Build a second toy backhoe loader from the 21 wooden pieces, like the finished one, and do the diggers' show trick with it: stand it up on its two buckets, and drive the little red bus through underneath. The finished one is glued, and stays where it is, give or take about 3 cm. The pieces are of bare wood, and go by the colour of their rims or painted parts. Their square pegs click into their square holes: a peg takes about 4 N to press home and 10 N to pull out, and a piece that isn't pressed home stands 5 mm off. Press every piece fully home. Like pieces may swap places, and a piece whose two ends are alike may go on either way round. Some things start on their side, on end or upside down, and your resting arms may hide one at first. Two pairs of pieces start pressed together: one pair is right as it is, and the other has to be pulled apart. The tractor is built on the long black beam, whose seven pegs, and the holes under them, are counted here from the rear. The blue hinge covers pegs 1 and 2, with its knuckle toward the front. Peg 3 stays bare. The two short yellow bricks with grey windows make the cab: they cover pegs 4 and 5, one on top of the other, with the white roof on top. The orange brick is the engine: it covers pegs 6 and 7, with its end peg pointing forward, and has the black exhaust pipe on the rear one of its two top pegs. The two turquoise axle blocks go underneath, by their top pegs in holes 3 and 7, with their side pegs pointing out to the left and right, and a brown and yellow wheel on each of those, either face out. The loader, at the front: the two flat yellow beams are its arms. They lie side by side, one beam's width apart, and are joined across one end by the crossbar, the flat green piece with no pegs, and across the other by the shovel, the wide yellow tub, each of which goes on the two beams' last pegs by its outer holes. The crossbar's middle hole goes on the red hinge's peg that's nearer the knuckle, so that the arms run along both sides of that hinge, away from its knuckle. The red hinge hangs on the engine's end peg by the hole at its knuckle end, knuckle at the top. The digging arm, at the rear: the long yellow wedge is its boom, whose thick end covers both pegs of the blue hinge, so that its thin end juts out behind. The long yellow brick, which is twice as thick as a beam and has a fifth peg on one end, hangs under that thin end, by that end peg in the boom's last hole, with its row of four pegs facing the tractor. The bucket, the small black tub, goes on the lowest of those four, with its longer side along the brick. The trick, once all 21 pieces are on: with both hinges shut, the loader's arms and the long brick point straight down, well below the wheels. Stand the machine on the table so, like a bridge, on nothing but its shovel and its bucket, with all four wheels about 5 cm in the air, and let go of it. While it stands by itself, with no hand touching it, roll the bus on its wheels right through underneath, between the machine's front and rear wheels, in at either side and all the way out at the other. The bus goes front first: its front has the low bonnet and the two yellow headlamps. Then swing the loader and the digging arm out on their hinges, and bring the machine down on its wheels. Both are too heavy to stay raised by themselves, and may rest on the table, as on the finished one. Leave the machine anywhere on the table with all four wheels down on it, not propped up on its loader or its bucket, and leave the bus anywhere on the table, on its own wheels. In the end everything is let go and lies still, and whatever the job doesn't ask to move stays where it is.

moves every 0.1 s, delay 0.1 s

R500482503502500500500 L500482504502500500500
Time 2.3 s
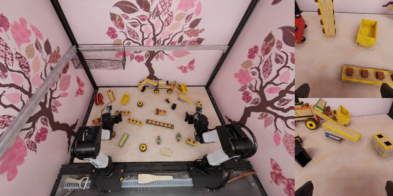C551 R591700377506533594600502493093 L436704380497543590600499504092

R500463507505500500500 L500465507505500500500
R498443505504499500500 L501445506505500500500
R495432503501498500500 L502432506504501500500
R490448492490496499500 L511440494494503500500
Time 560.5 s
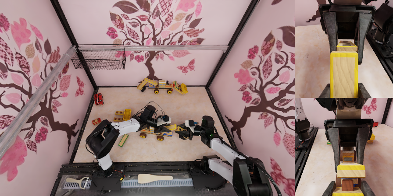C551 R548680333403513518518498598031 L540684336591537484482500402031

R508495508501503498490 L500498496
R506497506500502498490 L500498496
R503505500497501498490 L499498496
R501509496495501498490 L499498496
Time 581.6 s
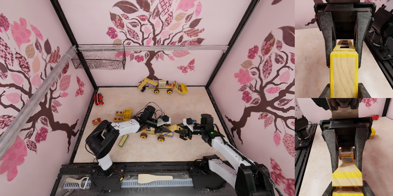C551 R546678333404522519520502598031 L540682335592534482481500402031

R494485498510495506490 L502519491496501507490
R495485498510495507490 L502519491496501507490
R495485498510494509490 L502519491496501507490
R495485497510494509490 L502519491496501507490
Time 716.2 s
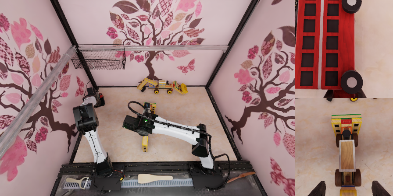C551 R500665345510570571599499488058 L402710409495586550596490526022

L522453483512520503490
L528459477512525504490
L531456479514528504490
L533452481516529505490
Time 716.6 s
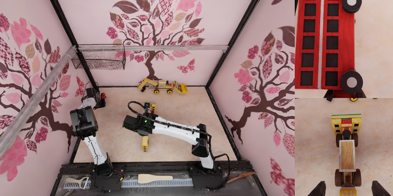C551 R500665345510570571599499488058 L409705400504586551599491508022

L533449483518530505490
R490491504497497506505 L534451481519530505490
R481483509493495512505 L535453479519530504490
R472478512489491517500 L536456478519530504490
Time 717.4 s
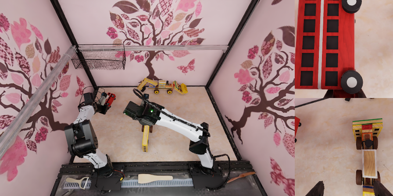C551 R491653351486576563598521497063 L426690383525577559591502458022

R475490504489480511500 L532467481517523501490
R475487504490477512500 L534467478517524501490
R476480508490474515500 L539465470519527501490
R478476510492473516500 L541461470520529501490
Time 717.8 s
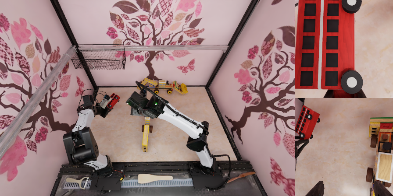C551 R487648354469579553595531510063 L432685376534573559581509442022

R481476506493470516500 L543461469521529501490
R481477502494468515500 L543464468521529501490
R486480497495467515500 L544466466521529500490
R491480494496466515500 L543466465521529500490
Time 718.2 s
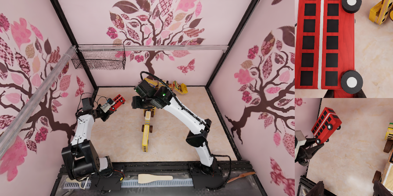C551 R485643358450577539586542528063 L441677367544567560565522427022

R497484489496466514500 L543468465521528499490
R500475486497466517500 L543470463520528499490
R504470482498466520500 L543472462520528498490
R506470479498466521500 L542473462520527498490
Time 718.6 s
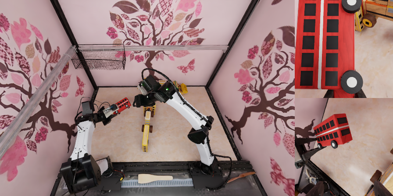C551 R487646359441577522577548541063 L449671359553561559548535420022

R509476476497466521500 L540474463519526497490
R508478475497468521500 L537475466518523496490
R505480476498473519500 L531479473514519495490
R504479475497476520500 L526483477511516495490
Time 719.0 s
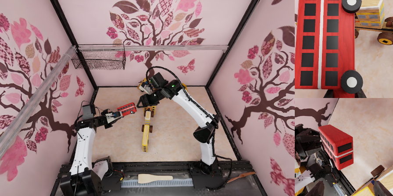C551 R493647355430571499559559554063 L458666349563554555528550418022

R505478475496478520500 L523486481509514494490
R507478476496480519500 L520487482509512494490
R507476479497483518500 L519487484508511494490
R502478480498486516500 L516487486507509493490
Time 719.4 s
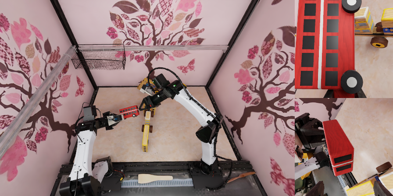C551 R494648352425565485546567558063 L461665346566553553522554419022

R498480481498489514500 L514488489505508493490
R496481482498490513500 L513489491504507493490
R495482484499491513500 L512490491504506493490
R494483484499492513500 L512489492504506493490
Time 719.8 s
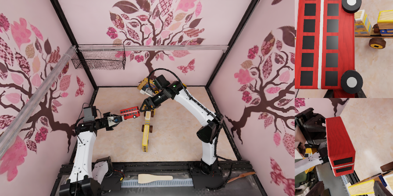C551 R494648350424562481542570558063 L462664346567552552520555419022

R496482486499493512500 L512489492504506493490
R497479486500493512500 L511490493504505493490
R497476486500493512500 L509492495503504494490
R498476486500493511500 L506494497502503496490
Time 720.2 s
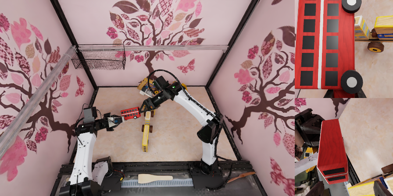C551 R494650350423561480540571558063 L464663344571549551519556420022

R498477486500494510500 L503495500501502497490
R499477486500494510500 L501497500
R498479487500494510500
R498485490499495508500
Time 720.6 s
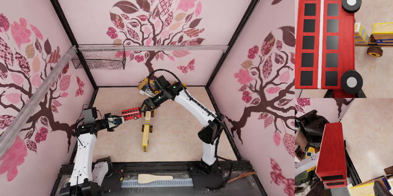C551 R494646348421557479535572560063 L465662343574546550519557420022

R498493494498496505500 L498500502
R498500497498498502500 L498501502
R499503499 L498500501
R500504501 L499500501
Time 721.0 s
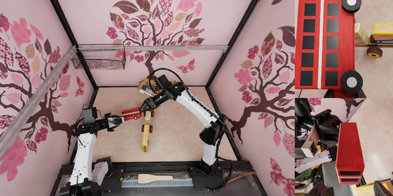C551 R493643346419553475530574561063 L465662343574546550519556419022

R500502501
R500502501
R500502501
R500502501
R500502501
R500502501
R500502501
hold
R498503499
R496503497500500500500
R492506496
R491506497
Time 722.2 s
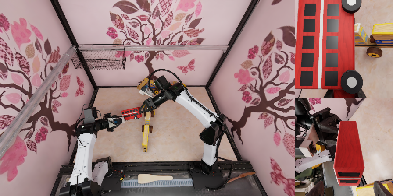C551 R492645345419553474529574560063 L465662343574546550519556419022

R491505499
R492503501
R495502502
R495502502
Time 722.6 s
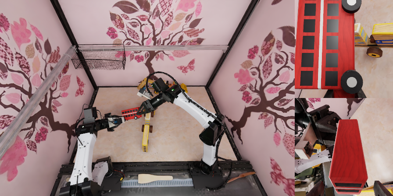C551 R489647344419552473528575560063 L465662343574546550519556420022

R494502501
R495501501
R496501502
R498501503
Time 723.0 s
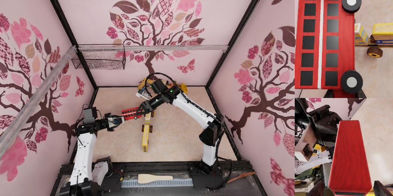C551 R488648343419552473527575560063 L465662343574546550519556420022

R499501503501503499500
R499501503
R500501503
R500500503
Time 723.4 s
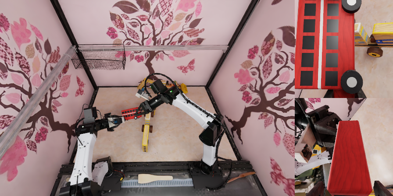C551 R487648344419552473528575560063 L465662343573546550519556420022

R500500502
hold
R500498500
R500497499501500500460
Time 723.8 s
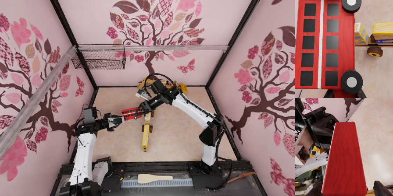C551 R487649344419553475530574560063 L465662343573546550519556420022

R501497499500500500460
R501496499500500501476
R501498500500500500485
R501498500500500500485
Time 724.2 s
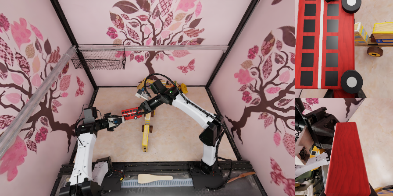C551 R487649344419553475530574560036 L465662343573546550519556420022

R501498500500500500485
R501498500
R501498500
R501498500
R501498500
R501498500
R501498500
R501498499
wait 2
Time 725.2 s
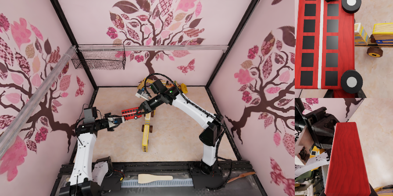C551 R487649344419553475530574560036 L465662343573546550519556420022

hold
L500500500500500500517
L500500500500500500517
L500500499500500500514
R498496501
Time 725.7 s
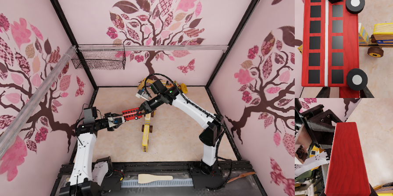C551 R488650344420554475532574559036 L465661344573546550519557420037

R497496501502499503490 L500502499
R497496501502499503490 L500502499
R497496501502499503490 L500502499
R497496502502499503490 L500502499
R498497501 L494494496500500500500
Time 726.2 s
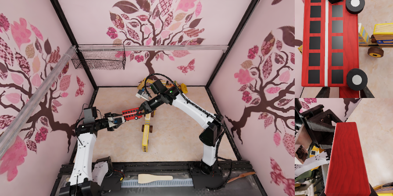C551 R488649344420554475532574559036 L465661344574546550519557420037

R498498500 L488487494502500501500
L481483489
L480485484
R511491498500499501490 L486494484493500497522
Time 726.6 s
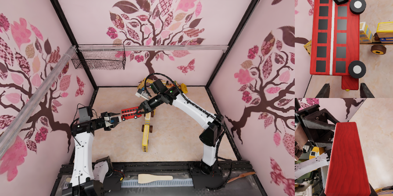C551 R487648345418552476529573561036 L458656342571545555521560423037

R521482497500499503490 L495501485486499493522
R527481500501500503490 L504509488482498491512
R529485505501501503490 L507512492482498491500
R527495507500502501490 L508513495483497492500
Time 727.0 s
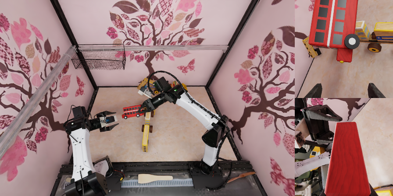C551 R493641346416550480527572565036 L456656340572547551527549417059

R524506509498501499490 L508515497483496492500
R523514519499503499490 L507517499481494492500
R524516528501505501490 L506519501479493492500
R524517533503507502490 L504519503479492493500
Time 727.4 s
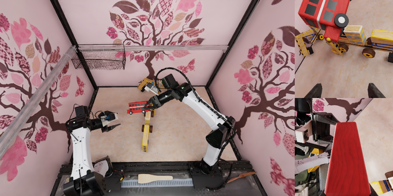C551 R500641350415549484528570565036 L459656340574547548532539413059

R524513536506507503490 L503521504478491494500
R523508536508507504490 L502522504478490495500
R523507536509506505490 L502523504478490495500
R526507535510506504490 L501522505478490496500
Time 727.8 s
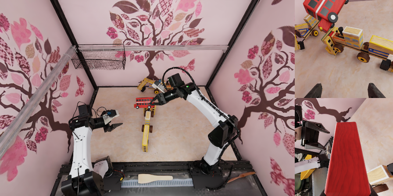C551 R510645363413549496534567566036 L461658341575549545540520411059

R528506534510506504490 L501523505478490496500
R529505532511506504490 L500522505478490496500
R531505529511505504490 L501522505479489496500
R532506527512505503490 L501522504479489497500
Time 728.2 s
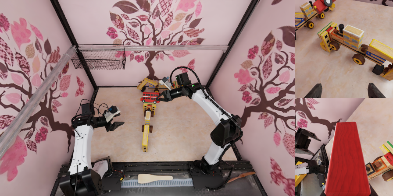C551 R520647373412546509539561569036 L463661343575551542548501412059

R532506526512504503490 L501522504479490497500
R535509523513504502490 L500521505479490498500
R537510521514503501490 L500521506479489498500
R537510518514503500490 L501519505480489498500
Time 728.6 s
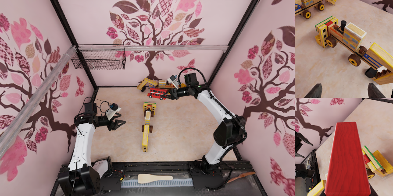C551 R532650381412544520543552573036 L464664344575554538554483418059

R538511513516501500490 L500517506481489498500
R538514508517500499490 L500518507481489499500
R537516504516499499490 L500518507482489499500
R533520495518496498490 L501516507481489499500
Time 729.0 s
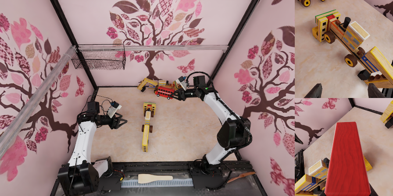C551 R546654384414542530547540579036 L466666346575556535560467427059

R529524487519493497490 L501515508481488499500
R520521485516492497490 L499514508483489500500
R511523480516490498490 L499512509484489500500
R505526475516487499490 L499511510484488500500
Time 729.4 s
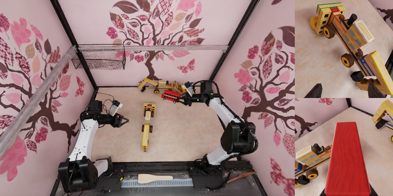C551 R553660380415541533546526585036 L467669347574559532564454438059

R502528473513488500490 L500510509486489501500
R498529473511487500490 L500511509485489501500
R495530472510487501490 L499510509486489501500
R492533469509486502490 L499511510485489501500
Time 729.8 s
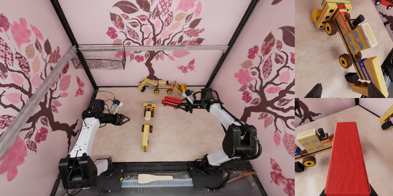C551 R554669371412538529535510593036 L469671348573561530567442454059

R491538471506487503490 L500511510485489501500
R491541474504488503490 L500511509485489502500
R491543477503489504490 L500511509486489502500
R491536482501491504490 L498510508489491502500
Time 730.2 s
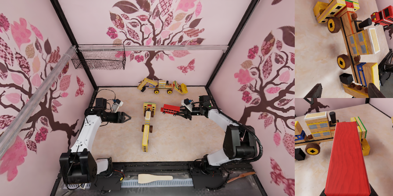C551 R553679364410536523525500597036 L470672350573563527569434469059

R490540482499491504490 L498511508489491502500
R490543481498491504490 L499511508487490502500
R490549478497491504490 L500512508486490502500
R491553478496492504490 L501513509484488502500
